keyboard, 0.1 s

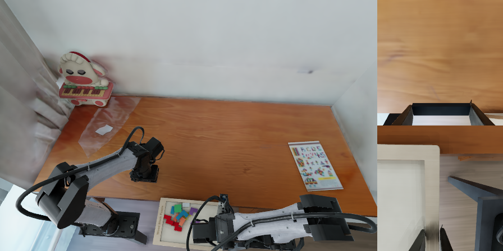R 134 860 117, 10 97 24, 99 -8 -10, 14. L -173 851 299, -1 100 -1, 100 1 -8, 59. Camera 906, 1 82 57, 100 -1 0

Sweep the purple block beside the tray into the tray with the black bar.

R> d1 f1 w13 x14 L> x14
